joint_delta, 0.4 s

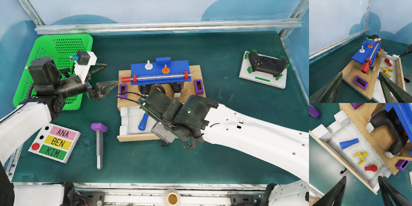R joints 58 96 75 -49 16 0, 242 -7 132, 42 13 -90, 76 -60 26, 69. L joints 3 85 45 13 57 22, 376 187 199, 54 -81 -25, -83 -56 2, 79. Camera 2 6 708, 47 5 -88, 2 -100 -5

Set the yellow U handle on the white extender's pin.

R489552537459473273500 L498501500536519490501
